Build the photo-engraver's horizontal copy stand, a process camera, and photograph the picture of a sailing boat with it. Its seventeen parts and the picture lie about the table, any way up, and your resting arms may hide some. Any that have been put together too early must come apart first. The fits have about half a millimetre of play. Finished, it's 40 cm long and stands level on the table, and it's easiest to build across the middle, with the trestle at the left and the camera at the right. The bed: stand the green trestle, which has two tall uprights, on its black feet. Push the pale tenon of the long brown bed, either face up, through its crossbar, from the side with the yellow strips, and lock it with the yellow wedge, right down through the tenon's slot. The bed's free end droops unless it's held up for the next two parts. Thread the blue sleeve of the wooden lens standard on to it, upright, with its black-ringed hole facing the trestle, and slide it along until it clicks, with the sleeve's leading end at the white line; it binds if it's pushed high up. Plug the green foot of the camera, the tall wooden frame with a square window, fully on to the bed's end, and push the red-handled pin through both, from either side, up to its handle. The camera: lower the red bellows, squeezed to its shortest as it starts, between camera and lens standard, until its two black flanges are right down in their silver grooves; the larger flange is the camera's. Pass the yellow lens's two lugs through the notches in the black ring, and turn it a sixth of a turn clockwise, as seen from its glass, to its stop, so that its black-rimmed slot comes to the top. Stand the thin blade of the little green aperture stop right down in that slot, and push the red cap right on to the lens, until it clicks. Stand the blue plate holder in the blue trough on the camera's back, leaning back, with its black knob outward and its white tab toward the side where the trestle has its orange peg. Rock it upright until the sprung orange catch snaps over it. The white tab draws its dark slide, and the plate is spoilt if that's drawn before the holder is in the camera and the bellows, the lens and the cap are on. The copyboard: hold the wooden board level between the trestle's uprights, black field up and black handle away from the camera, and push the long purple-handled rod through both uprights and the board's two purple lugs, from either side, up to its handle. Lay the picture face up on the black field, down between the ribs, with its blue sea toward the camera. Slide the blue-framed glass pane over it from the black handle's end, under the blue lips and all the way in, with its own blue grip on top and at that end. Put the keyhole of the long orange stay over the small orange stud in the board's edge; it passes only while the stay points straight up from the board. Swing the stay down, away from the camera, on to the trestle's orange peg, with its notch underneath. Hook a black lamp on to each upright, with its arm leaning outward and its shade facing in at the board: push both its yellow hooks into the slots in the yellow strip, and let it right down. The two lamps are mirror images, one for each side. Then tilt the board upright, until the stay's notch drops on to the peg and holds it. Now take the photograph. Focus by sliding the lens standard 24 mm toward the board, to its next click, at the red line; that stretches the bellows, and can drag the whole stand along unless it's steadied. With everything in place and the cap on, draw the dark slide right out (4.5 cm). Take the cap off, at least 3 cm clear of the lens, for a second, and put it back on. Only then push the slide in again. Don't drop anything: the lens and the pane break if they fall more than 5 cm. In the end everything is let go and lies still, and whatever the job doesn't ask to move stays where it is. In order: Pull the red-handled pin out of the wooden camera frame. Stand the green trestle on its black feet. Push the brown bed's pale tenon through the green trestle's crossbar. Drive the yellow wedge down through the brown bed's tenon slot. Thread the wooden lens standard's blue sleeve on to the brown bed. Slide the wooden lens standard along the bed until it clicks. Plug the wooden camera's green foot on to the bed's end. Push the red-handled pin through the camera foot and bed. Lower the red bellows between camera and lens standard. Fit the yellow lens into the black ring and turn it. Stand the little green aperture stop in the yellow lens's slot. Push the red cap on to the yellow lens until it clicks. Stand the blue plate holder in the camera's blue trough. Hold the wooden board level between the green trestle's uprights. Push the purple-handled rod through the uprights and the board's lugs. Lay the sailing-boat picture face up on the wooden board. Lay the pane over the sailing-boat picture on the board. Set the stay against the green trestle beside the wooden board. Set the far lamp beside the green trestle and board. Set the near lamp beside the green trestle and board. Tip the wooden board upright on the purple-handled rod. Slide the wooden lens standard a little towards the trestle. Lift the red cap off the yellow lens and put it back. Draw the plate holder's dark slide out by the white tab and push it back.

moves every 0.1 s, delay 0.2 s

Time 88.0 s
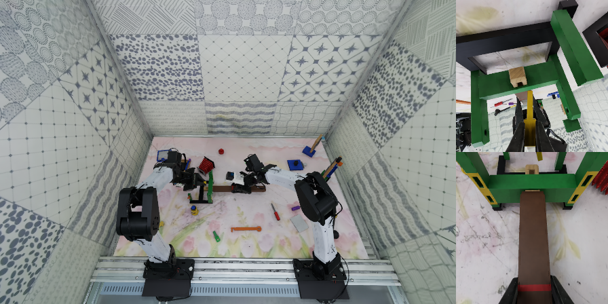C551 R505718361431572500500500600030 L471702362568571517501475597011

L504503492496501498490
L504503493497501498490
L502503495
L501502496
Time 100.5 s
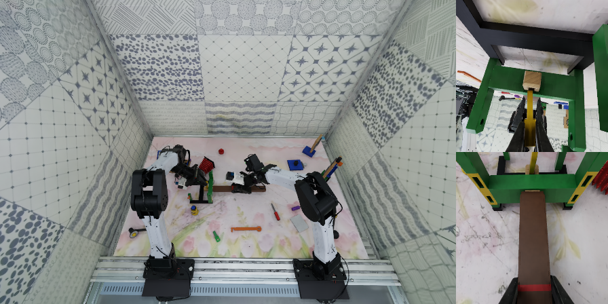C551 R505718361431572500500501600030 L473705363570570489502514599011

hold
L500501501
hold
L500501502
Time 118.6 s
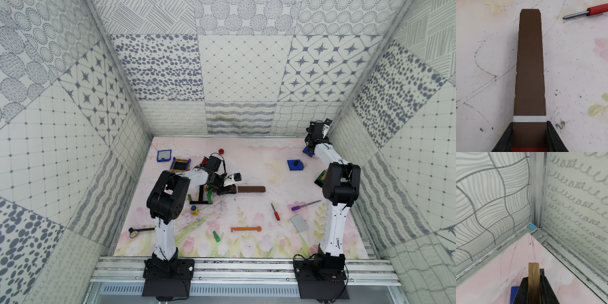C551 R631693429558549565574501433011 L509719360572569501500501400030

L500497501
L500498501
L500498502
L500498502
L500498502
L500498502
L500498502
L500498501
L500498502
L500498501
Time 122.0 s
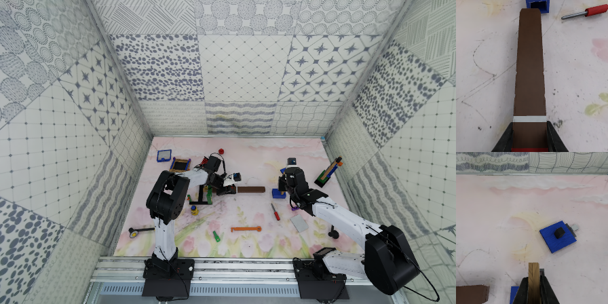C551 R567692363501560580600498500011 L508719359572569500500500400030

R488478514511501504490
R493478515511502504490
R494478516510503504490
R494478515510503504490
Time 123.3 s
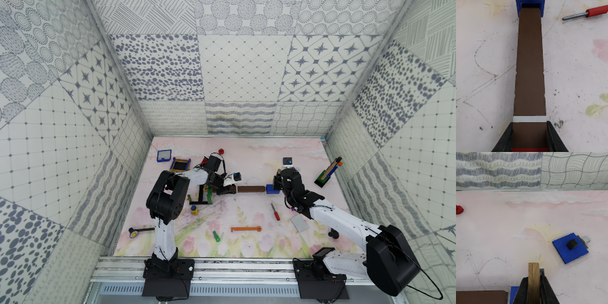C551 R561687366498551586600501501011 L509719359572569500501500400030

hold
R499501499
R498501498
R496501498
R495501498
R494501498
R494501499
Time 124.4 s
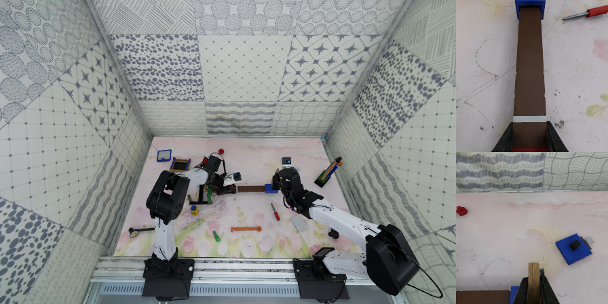C551 R559686366497551586600502502011 L509719360572569501501500400030

R495502499
R494502499
R496502499
R497502499
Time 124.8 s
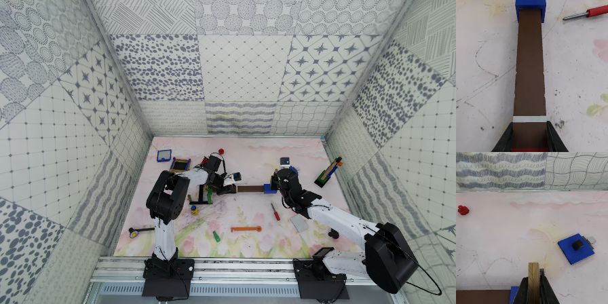C551 R558687366497551586600502502011 L509719360572569501501500400030

R499502499
R499502499
R499502499
R499502499
R499502499
R500502499
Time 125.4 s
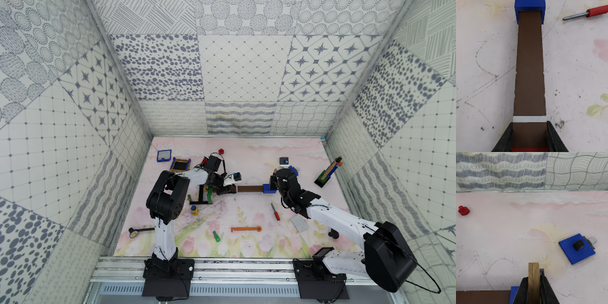C551 R557687366497551586600502502011 L509719360572569501501501400030

R500502499
R500502499
R500502499
R500502499
R500502499
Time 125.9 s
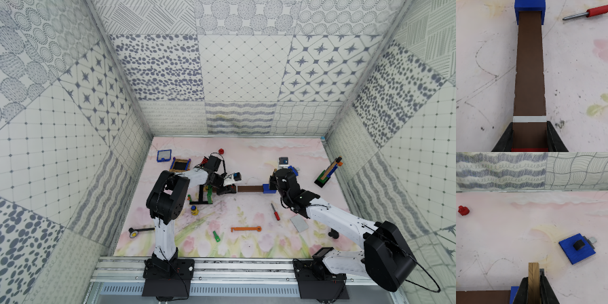C551 R557687366498551586600502502011 L509719360572569501501501400030

R500502499
R500502499
R500502499
R500502499
R501502499
R501502499
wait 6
R499501499
R498501500
R496501500500500501490
R495501499500500503490
R495501500500500505490
R496501500500498506490
R494500500500498503490
R493500500500498500490
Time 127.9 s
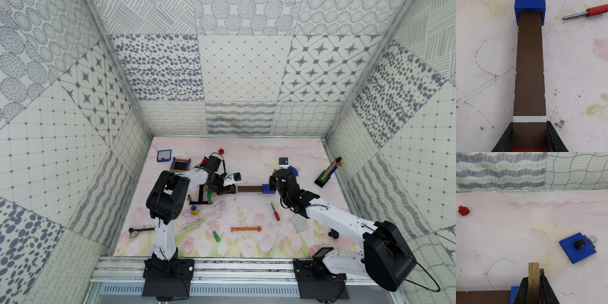C551 R557687366498551586600503501011 L509719360572569501500501400030

R490499500500500500490
R487499500500501500490
R489498500
R492498500500501502490
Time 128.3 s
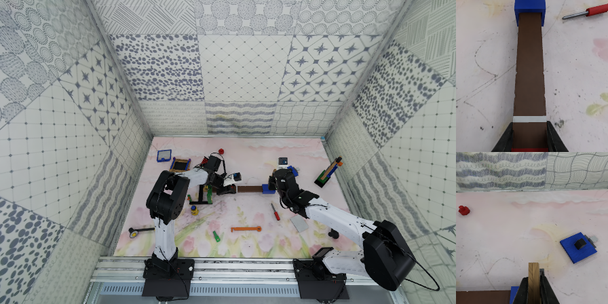C551 R555687366498551586600502501011 L508719359572570501500500400030

R494498500500501504490
R492498501500500503490
R490499501500498502490
R488499501500497500490
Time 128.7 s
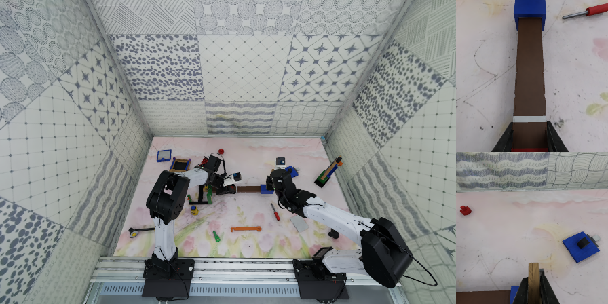C551 R554687366499552586600502500011 L508719359572570501500500400030

R487499500500497499490
R488498500
R491498500
R494499500
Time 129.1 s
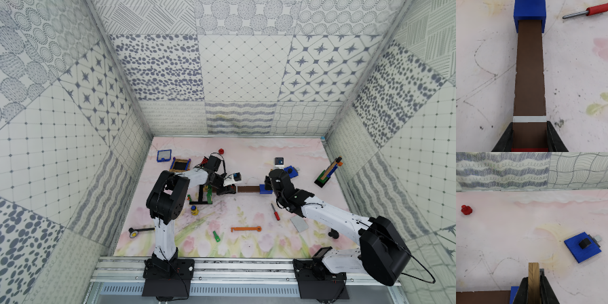C551 R552687366499552586600501501011 L508719359572570501501500400030

R495499500
R495499500
R495499500
R497499500
R498499500
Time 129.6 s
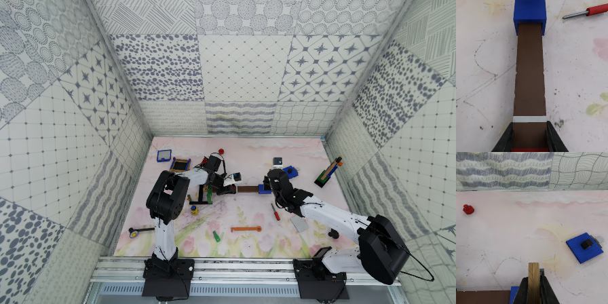C551 R551687366498552586600501502011 L508719359572570501501500400030

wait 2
R499500500500500500514
R499500500500500500514
R499500500501500500512
R502500501
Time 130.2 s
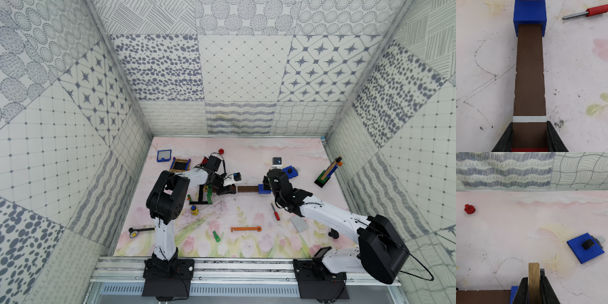C551 R550687366497552585600501503023 L509719360572569501501500400030

R503500502
R503500502
R507499491499502499500
R511499481497504498500
R509483470498504502500
R506468462501504506500
R508450489507506516500
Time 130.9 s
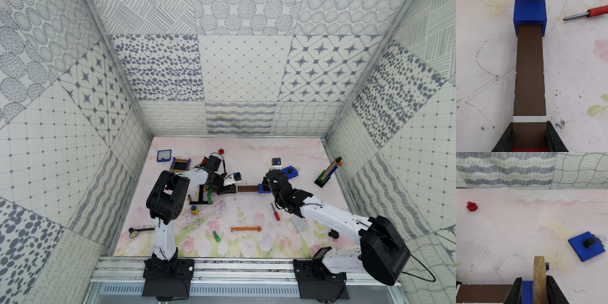C551 R549685363497553585600501503023 L509719360572569501501501400030

R510440520511508525500
R518438545514510528500
R520439553516508528500
R519445551516502525477
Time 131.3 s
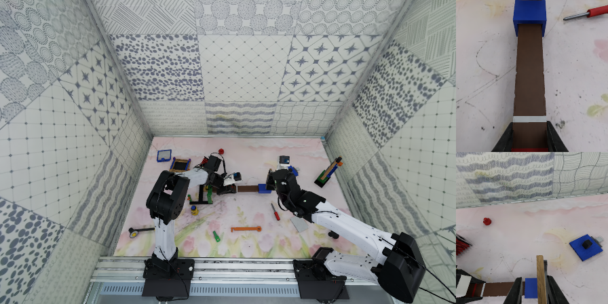C551 R553668364494543590598519497023 L509719360572569501501501400030

R518448550516498523477
R514479542508489518492
R508507535501480513500
R497543516492474508500
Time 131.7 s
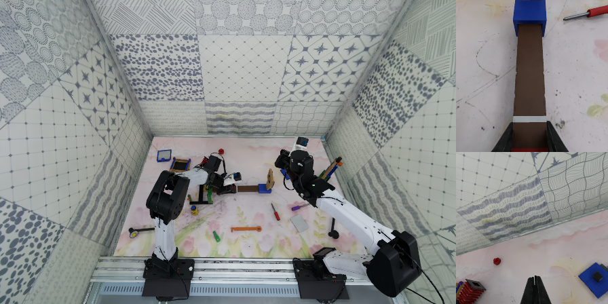C551 R563656381492529595592540496000 L509719360572569501501501400030

R486564500485471505500
R479574482482469505500
R477574473481468506500
R481570464481468509500
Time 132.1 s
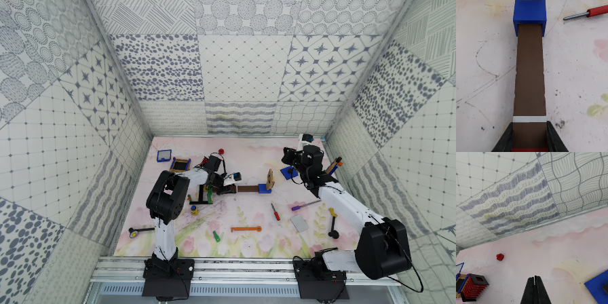C551 R565673385471540587588547508000 L509719360572569501501501400030

R483565458482469512500
R482560451482470516500
R482555447482471520500
R481546454485477520500
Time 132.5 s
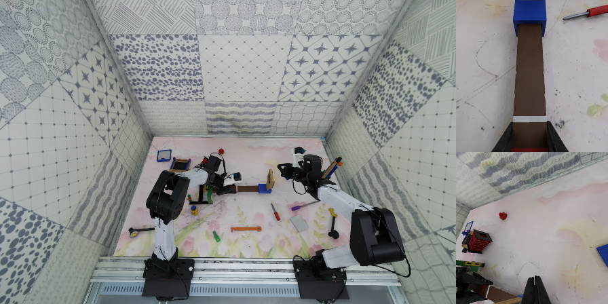C551 R562695375446553566579558518000 L509719360572569501501501400030

R481538461488482518500
R480525476493488512500
R482517489496493507500
R487507496499496504500
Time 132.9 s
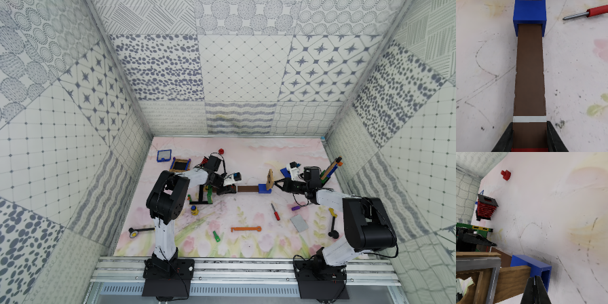C551 R558711363429552547566573519000 L509719360572569501501501400030

R490502496500497504500
R495500496500498503500
R497500495499498503500
R497502494498498503500
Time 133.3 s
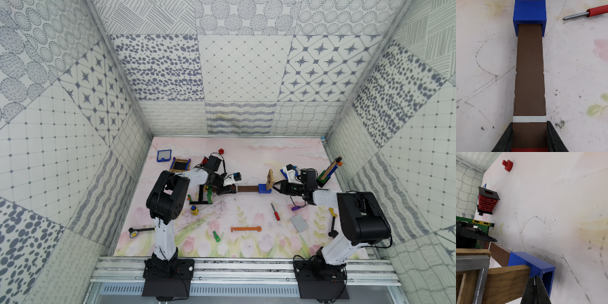C551 R555712364427551546564573522000 L509719360572569501501501400030

R497502493497498503500
R497503494497499502500
R498503494
R499503496
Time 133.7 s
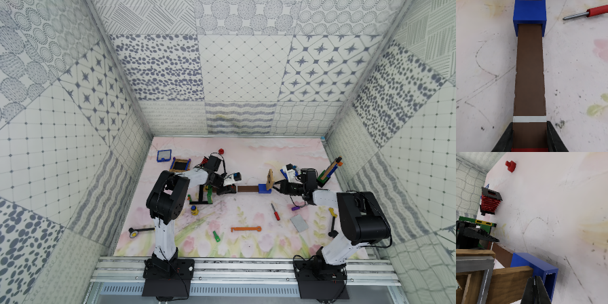C551 R555712364426549545563575522000 L509719360572569501501501400030

R499501498
hold
hold
R497500500
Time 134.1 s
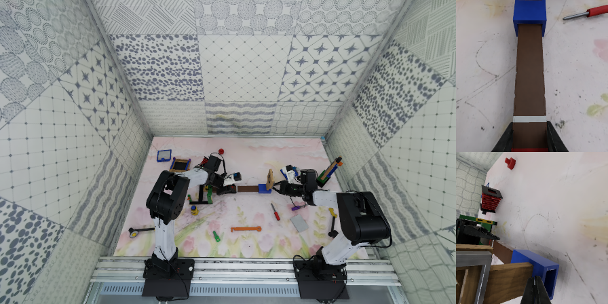C551 R555713363425550544562575521000 L509719360572569501501501400030

R494499501500501500500
R494499502
R494499503
R495500504
R496501504501502499500
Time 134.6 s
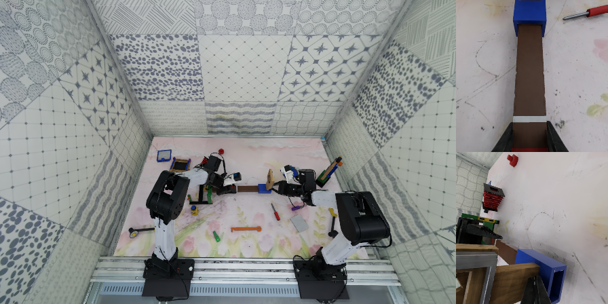C551 R552712362424549543561577521000 L509719360572569501501501400030

R495501504501503499500
R495502504501503498500
R495502503501503498500
R495502504501503498500
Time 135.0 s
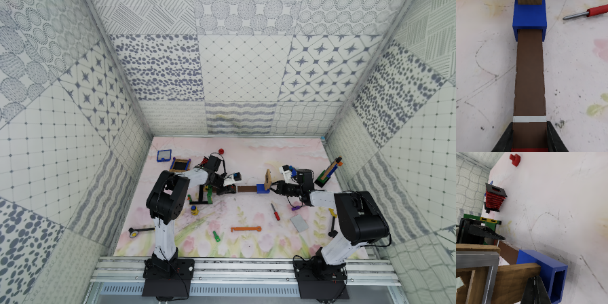C551 R549712362424549543560577521000 L509719360572569501501501400030

R495501504501503499500
R494501503
R493500503
R493500503
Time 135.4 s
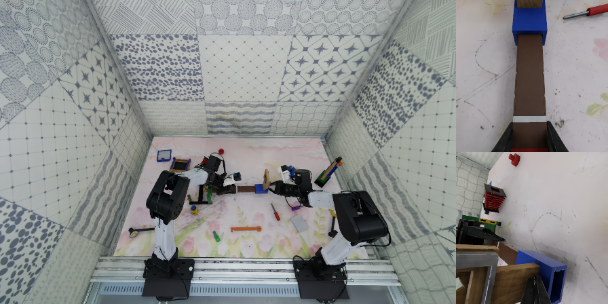C551 R548712362424549543561577520000 L508719360572570501501500400030

R494500503
R493500503
R493500503
R493501504
